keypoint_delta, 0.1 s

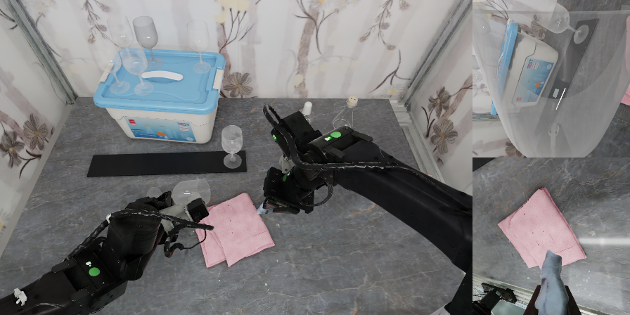R 73 583 286, -36 93 4, 91 36 -20, 21. L -155 566 297, 14 43 89, 35 82 -45, 7. Camera 712, -1 81 58, 100 1 0

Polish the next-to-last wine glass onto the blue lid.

R517470444480473548439467562 L482439547522463512512483503
